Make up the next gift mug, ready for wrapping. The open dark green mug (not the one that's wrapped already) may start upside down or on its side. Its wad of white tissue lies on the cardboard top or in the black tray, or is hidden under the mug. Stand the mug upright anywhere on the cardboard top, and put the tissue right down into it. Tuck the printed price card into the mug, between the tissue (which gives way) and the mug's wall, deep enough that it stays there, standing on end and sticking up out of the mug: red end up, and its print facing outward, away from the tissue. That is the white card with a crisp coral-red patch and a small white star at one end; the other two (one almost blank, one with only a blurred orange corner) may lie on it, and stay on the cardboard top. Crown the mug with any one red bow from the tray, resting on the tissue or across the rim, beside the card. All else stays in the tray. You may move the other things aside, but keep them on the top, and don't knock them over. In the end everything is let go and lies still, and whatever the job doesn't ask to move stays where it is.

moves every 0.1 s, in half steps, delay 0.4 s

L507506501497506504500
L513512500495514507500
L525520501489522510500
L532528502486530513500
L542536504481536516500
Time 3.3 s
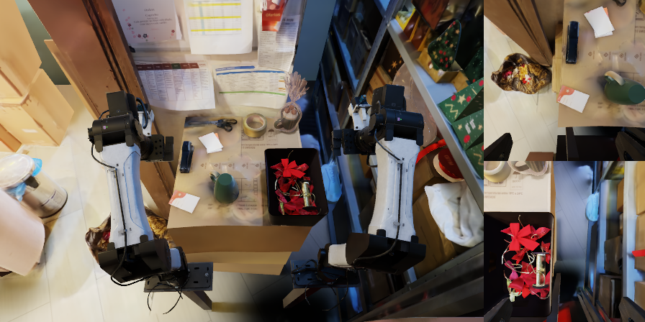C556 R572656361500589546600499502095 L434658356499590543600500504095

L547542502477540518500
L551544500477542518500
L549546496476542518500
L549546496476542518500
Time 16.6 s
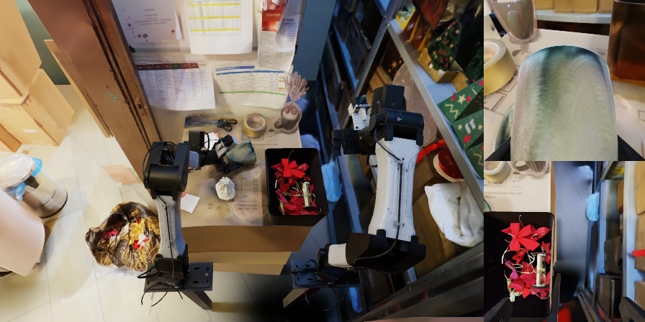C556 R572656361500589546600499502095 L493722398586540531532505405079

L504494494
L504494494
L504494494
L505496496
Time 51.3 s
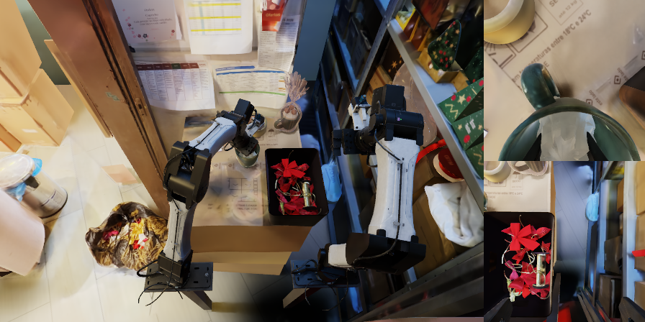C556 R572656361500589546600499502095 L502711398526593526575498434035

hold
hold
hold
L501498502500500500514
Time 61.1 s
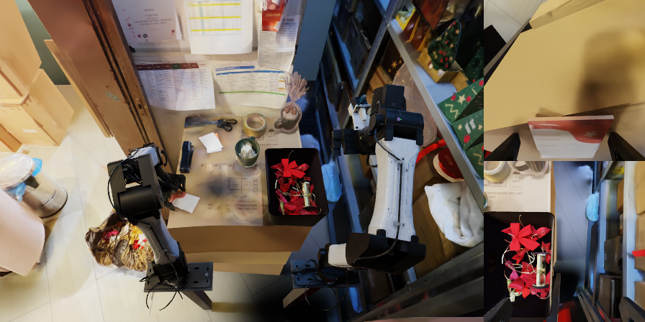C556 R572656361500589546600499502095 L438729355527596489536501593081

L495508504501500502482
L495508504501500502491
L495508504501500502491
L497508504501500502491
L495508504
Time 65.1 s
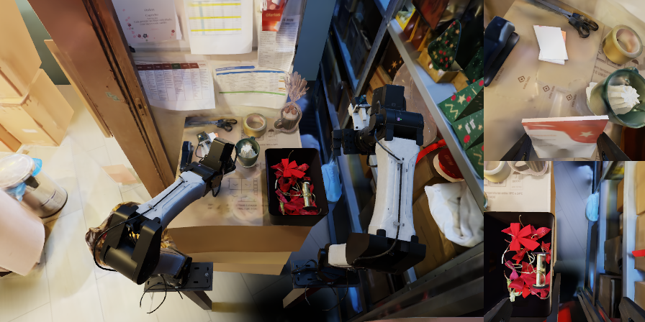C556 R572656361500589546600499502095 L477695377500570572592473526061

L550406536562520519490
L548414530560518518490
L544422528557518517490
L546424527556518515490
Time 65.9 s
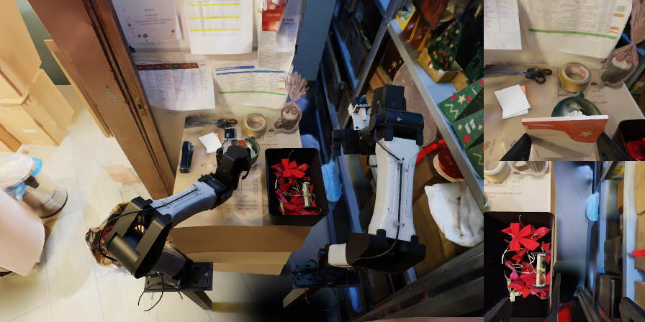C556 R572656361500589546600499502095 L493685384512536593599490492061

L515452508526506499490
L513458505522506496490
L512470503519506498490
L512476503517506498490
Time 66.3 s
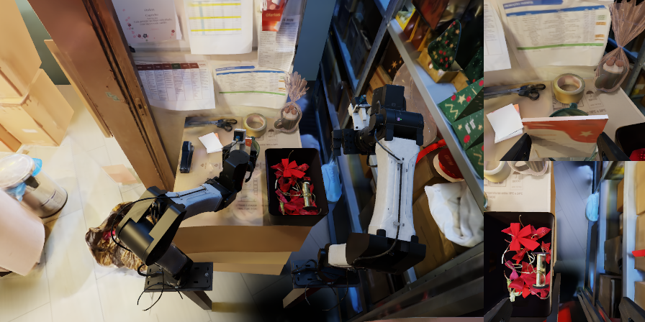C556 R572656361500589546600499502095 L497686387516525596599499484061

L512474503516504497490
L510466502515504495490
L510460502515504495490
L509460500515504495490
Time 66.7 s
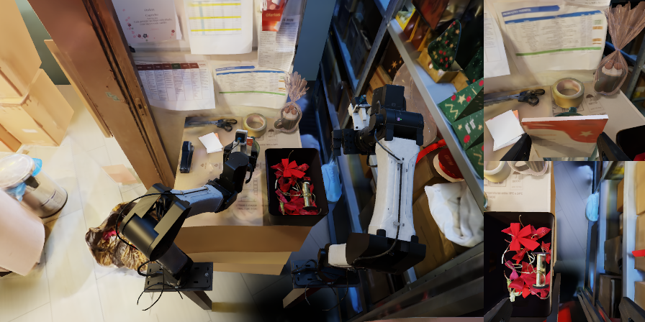C556 R572656361500589546600499502095 L498686388516522596599502483061

L509460500513504496490
L507460501513502496490
L507462501513502496490
L507464501513502494490
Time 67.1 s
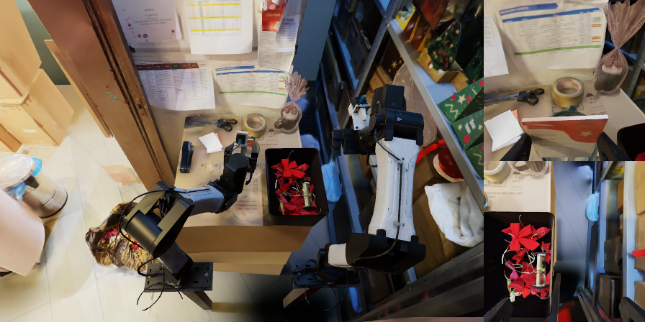C556 R572656361500589546600499502095 L498687388517521596598502482061

L505470502509502496490
L503478501507500497490
L503484501
L500486500
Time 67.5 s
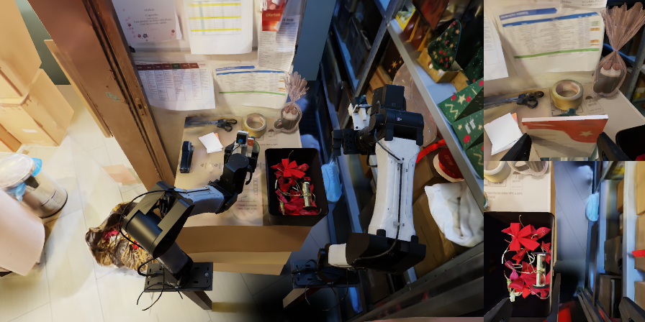C556 R572656361500589546600499502095 L499686388518518597598503482061

L500490500
L498492501
L498494501
L500494500
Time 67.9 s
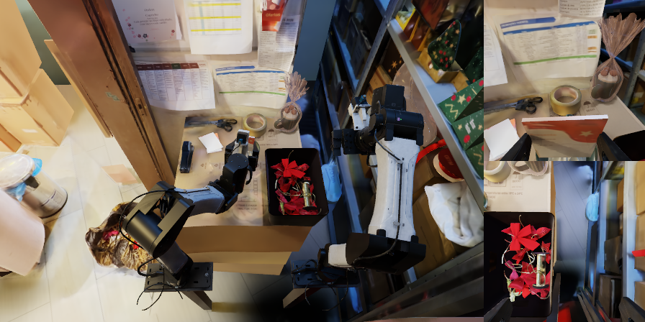C556 R572656361500589546600499502095 L499684388518515597598502481061

L500496500
hold
hold
hold
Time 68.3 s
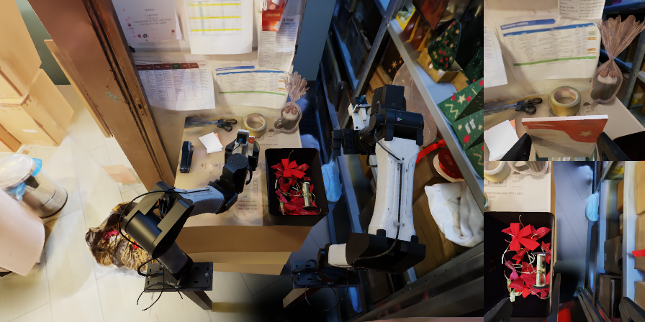C556 R572656361500589546600499502095 L499683388519515597598502481061

hold
L500506500
L500512500497502499490
L500518500
L502524499
L499530498
L499534498
L499546498495502503490
L499554498493502503490
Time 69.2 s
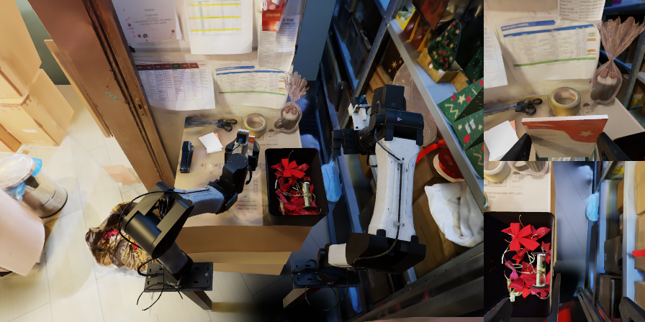C556 R572656361500589546600499502095 L499682388519514597598502481061

L498558496493502503490
L496556497495500503490
L496550497
L497548499
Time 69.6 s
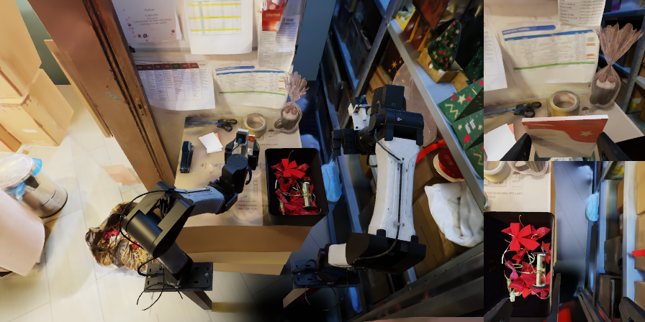C556 R572656361500589546600499502095 L500682388519511597598500481061

L496548497
L496550497497500504490
L496552495
L496552497497500504490
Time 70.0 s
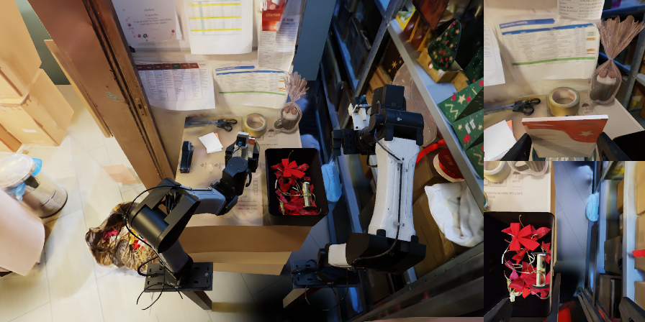C556 R572656361500589546600499502095 L500685388519512597598500481061

L496548497
L496546497499500503490
L496548497
L495550498
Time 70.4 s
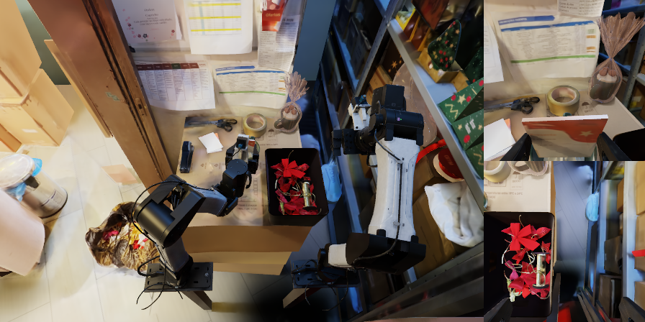C556 R572656361500589546600499502095 L500688388519511598598500481061

L494552496498500505490
L494552496498500505490
L494552496498500505490
L492546497496500506490
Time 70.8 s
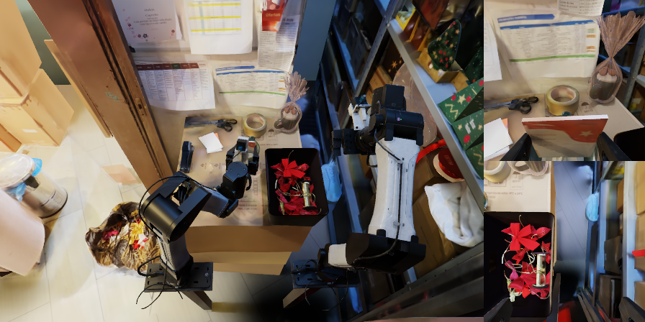C556 R572656361500589546600499502095 L500691389520509598598499480061

L491540495495500507490
L490540494493500508490
L492540493493500508490
L492540493493500508490
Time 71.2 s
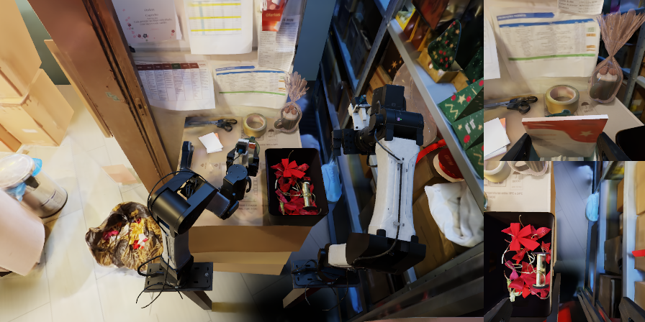C556 R572656361500589546600499502095 L501693389520506598598498480061

L493540495491500509490
L494536496493500508490
L496526497494500505490
L499520498495500504490
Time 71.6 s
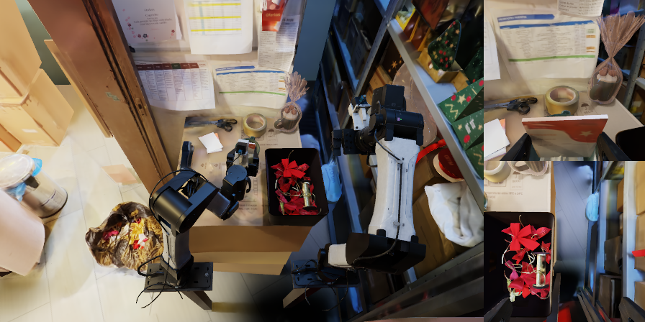C556 R572656361500589546600499502095 L500693389520505598598498480061

L499514498
L500510500
L500508500
L502508499
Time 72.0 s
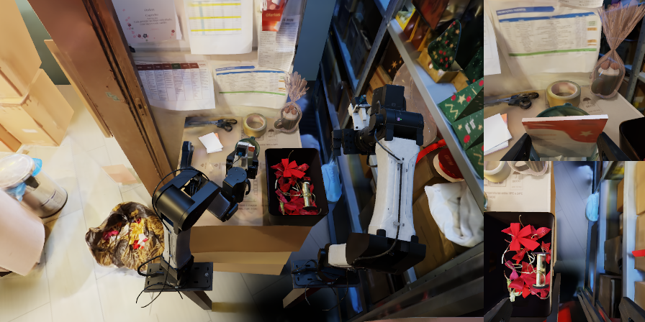C556 R572656361500589546600499502095 L500696388519508598598500481061

L502508499
L500508500
L500508500
L500508500
L499508498
L500506500
L499506498
L501506497
L500506500
L500506500
L500506500
L500504500
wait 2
L502502499498502501520
L502502499498502501520
L502500499499502498514
L501476502507500492500
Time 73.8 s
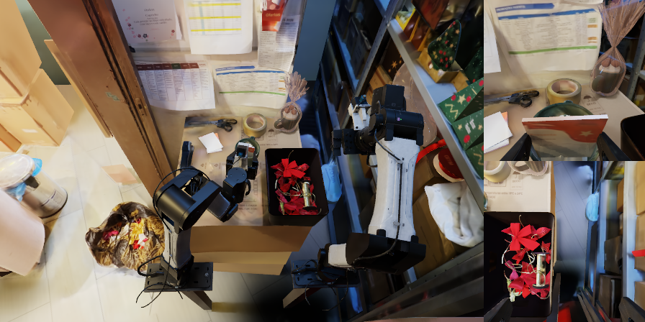C556 R572656361500589546600499502095 L500697388519508598598501481061

L500464504511498490500
L500464504511498490500
L500466504511498490500
L500470504509498491500
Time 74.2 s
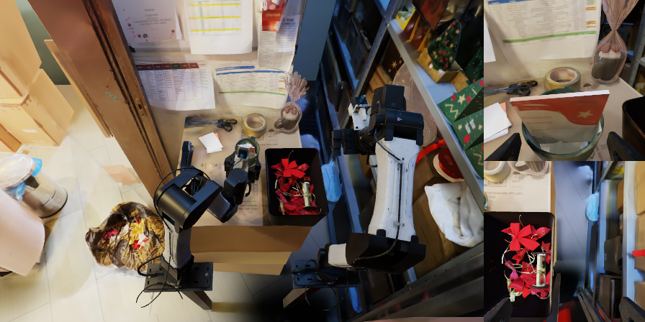C556 R572656361500589546600499502095 L500702387520515597598504479079

L499474503508498494500
L499482503505498496500
L499486503
L499490503
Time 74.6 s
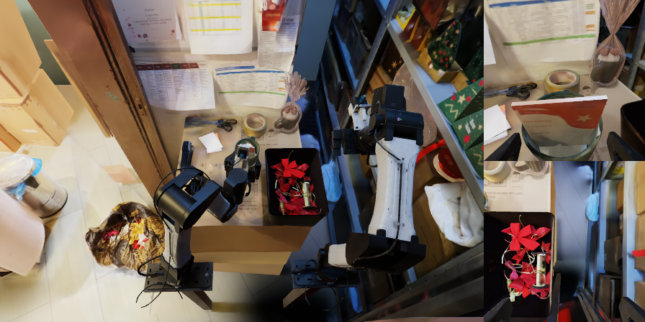C556 R572656361500589546600499502095 L500701388521513597598503479079

L499492503
L499494503
L499496503
hold
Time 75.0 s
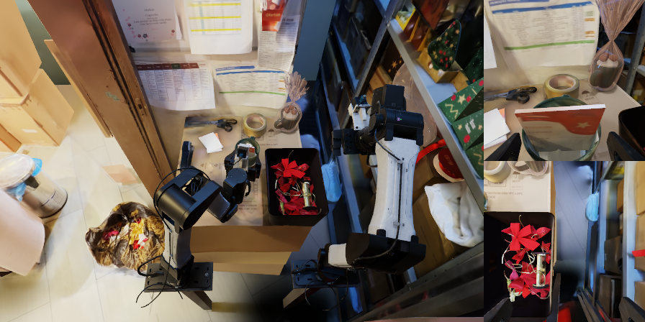C556 R572656361500589546600499502095 L500699388521511597598502479079

hold
hold
L500506500
L500504500
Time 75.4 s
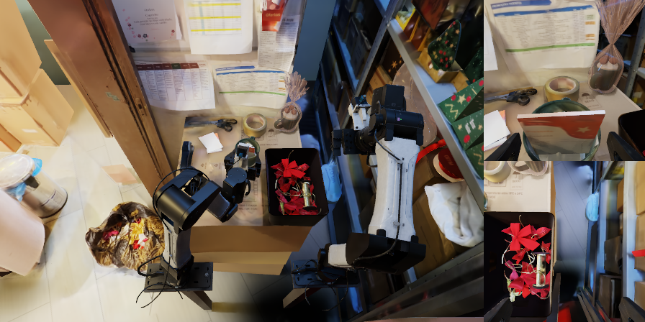C556 R572656361500589546600499502095 L500698388521510597598501479079

L500506500
L500504500
hold
hold
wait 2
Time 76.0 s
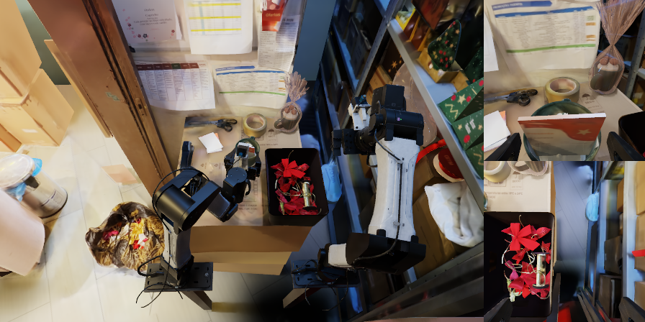C556 R572656361500589546600499502095 L500698388520510597598501480079

hold
R498504505499514503494 L493506481498498501500
R497510508500526504494 L486510462495496504500
R489520514500540509500 L478508446489498510500
R486528518498548510500 L477506438483500515500
R480534518497554512500 L473492453480498518500
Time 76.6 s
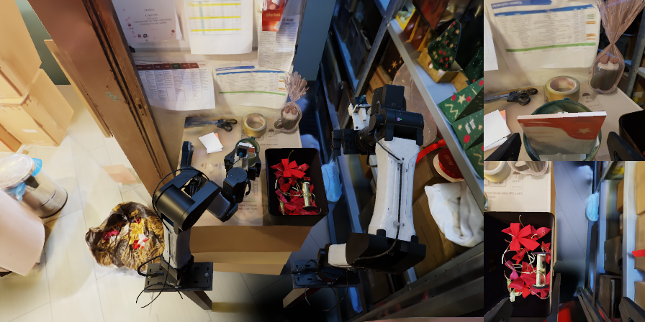C556 R572656361500589546600499502093 L500698388520510597598501480079

R475534521497558512500 L471490467476496520500
R474542524494562514500 L464498475470494525500
R475546526494564514500 L459504480466494527500
R476548525494566514500 L453502485465496528500
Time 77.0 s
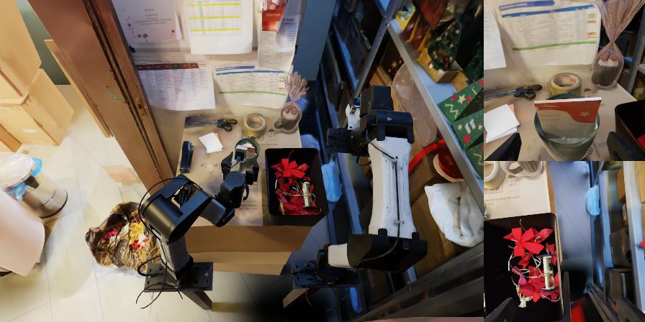C556 R568659362503590544599503488089 L497695382519513597598503481079

R475546521494564514500 L445502491463496529500
R475544521494564512500 L435508498458494529500
R473546522493564512500 L433512499455496531500
R474548519492564511500 L425514496449498529500
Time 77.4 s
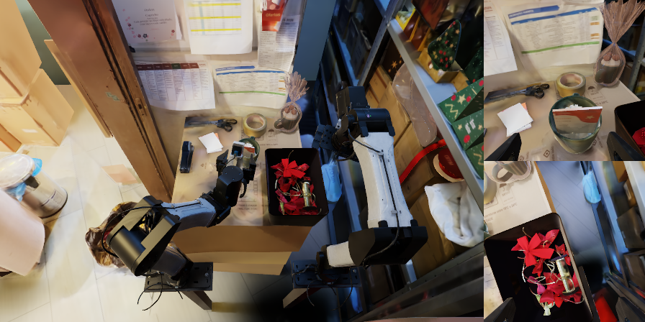C556 R562664365506592539593509464089 L493686378516521597598507482079

R474546519492562511500 L421514492447498528500
R486530513496548506500 L445524487458502523500
R486526513498546505500 L448524479456504519500
R485524514498546505500 L440522473452504516500
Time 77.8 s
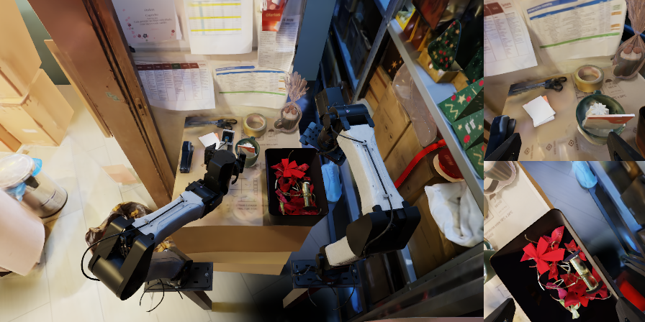C556 R555671368509594532579513440089 L483679380508534594598513487079

R485524514497540504500 L441510479460502513500
R482526518495540504500 L440498473461500507500
R482522518496542506500 L442506462456502506500
R482518518498540505500 L444508462457500503500
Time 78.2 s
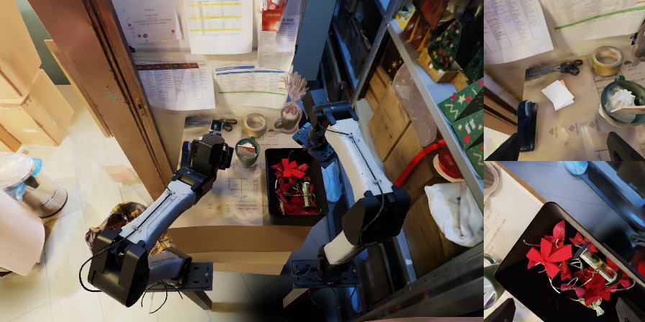C556 R551677370511596526562514423089 L472677380501551586597519488079

R478522515496540506500 L442502457456498501500
R476524514496540506500 L444506452454500497500
R476524514496538506500 L445510451454500496500
R476528514495538507500 L447506445454498491500
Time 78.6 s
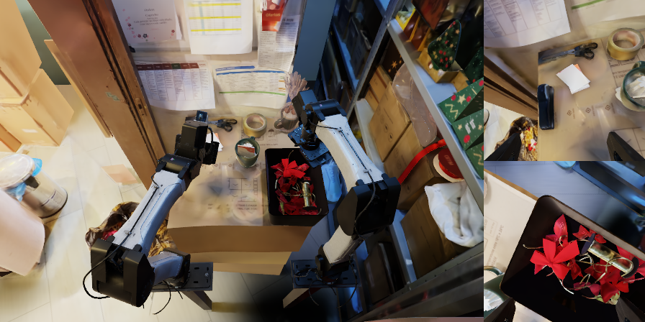C556 R547682372511597521547513413089 L460672378495563578598519490079

R476530514495538507500 L454504440455498489500
R476530514495536507500 L458502440457498485500
R477532511494532505500 L466502439462498485500
R478530510494528505500 L476506445464498484500
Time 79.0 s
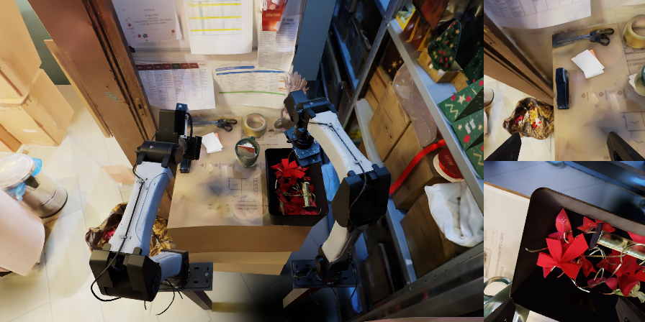C556 R543686375511598517530513406089 L448666373492573568598516494079

R482526509495526504500 L485508450468500484500
R484522508495522504500 L489508459473500486500
R488516503496516502500 L496514469477502489500
R490518503496512500500 L499512476481502489500
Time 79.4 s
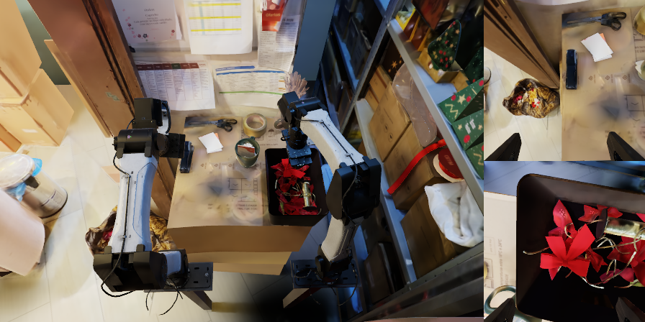C556 R540691377510599513515511402089 L439661366492582557599510499079

R494520501495510498500 L498512483484502490500
R495524498495508498500 L497510484485502492500
R496526497495506498500 L498508486487502491500
R497528495495506498500 L498506487488502493500
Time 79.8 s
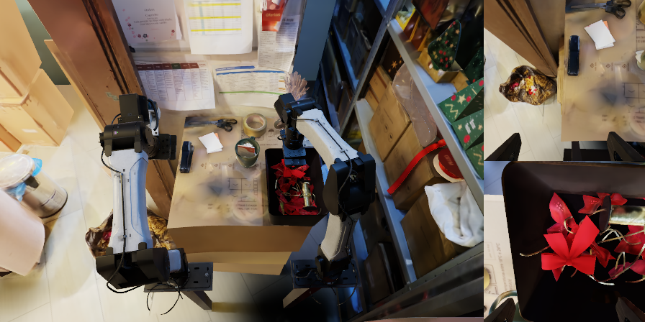C556 R537694378508599511505510401089 L436658360494586550600506502079

R497532490492506497500 L497506488487502491500
R499532489489504496500 L498508492489502492500
R501526488491504495500 L502514495490504494500
R503522488491502495500 L505518497490504494500
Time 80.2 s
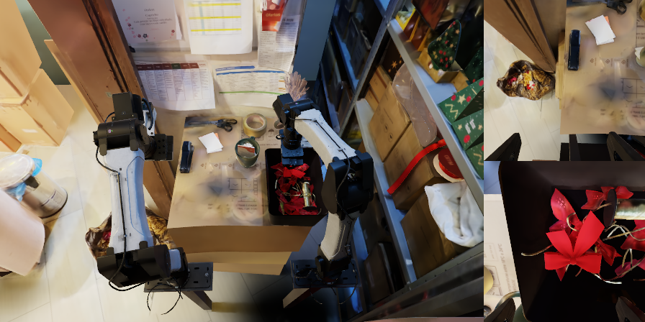C556 R536695379508599511502511401089 L435657358495588548600503504079

R503518488491502495500 L506516499491506495500
R503516488491500495500 L506516499491506495500
R505516487491500495500 L504516500491504495500
R505516487491500495500 L504514500494504496500
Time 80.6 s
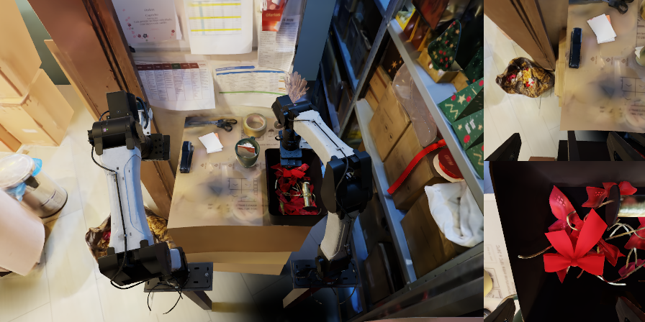C556 R536697380507599511499511401089 L433656357496589546600502506079

R505514487491500495500 L503508501
R503510488494500496500 L502504499
R504506489494500496500
R505502491
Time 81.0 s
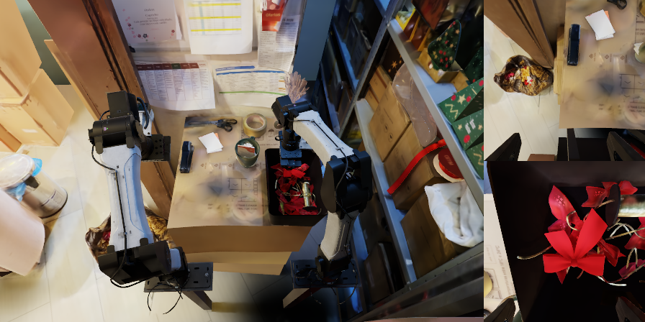C556 R536698380507599511499511401089 L434657356497590544600501504079

R505500496
R504498498
hold
R502498504
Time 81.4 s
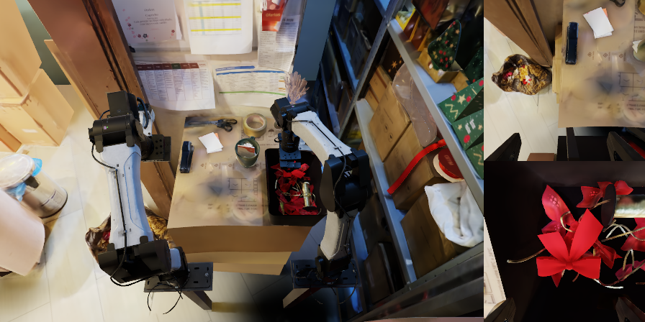C556 R536700379508599508500508400089 L434657356499590543600500503079

R502498504
R502498504
R502496504
R500496504
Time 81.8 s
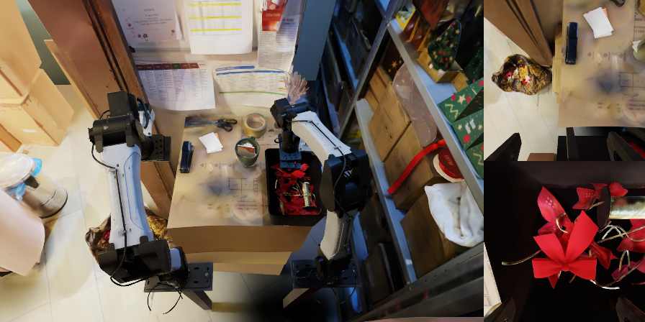C556 R536700378509599506500506400089 L434657356499590543600500503079

R500496504
R500496504
R499496503
R499498503
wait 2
R502514504
R504530503
R504546503
R503556501
R501552502
R501540506
R501536506
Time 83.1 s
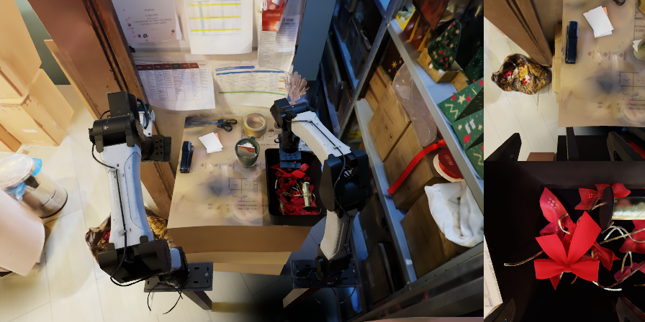C556 R536700378509599507500507400089 L434658356499590543600500503079

R500532504
R501534502
R502534499
R502532499
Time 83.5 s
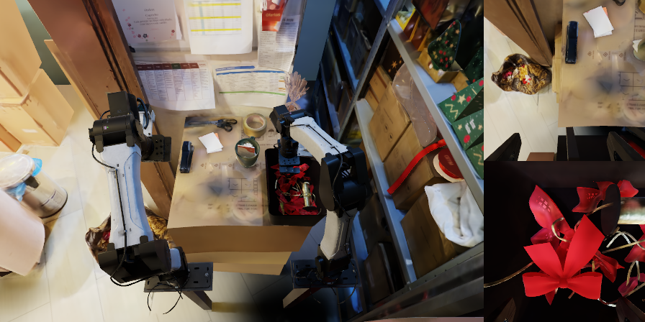C556 R536707378510599506500507400089 L434658356499590543600500503079

R504532498
R502526499
R504522498
R504516498
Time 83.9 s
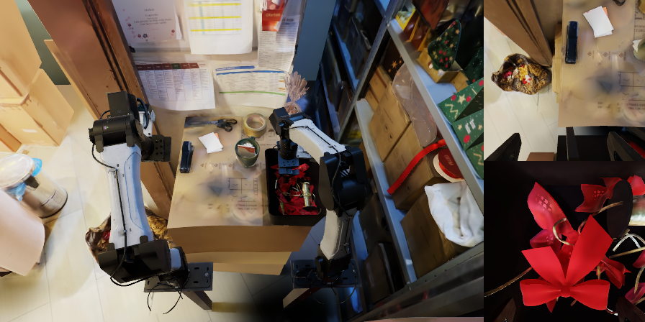C556 R536710378509599507500507400089 L434658356499590543600500503079

R503514496
R505514496
R505514496
R505512496
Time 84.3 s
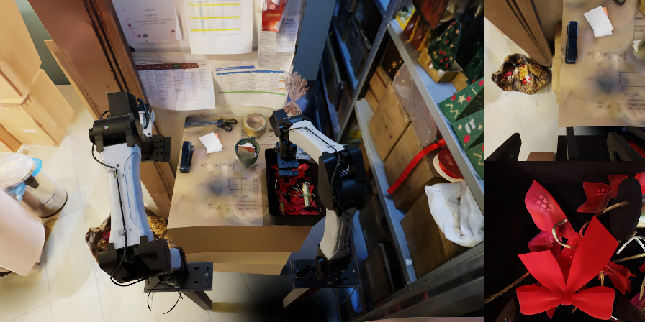C556 R536712379509599508500508400089 L434658356499590543600500503079

R504508498
R502504499
hold
hold
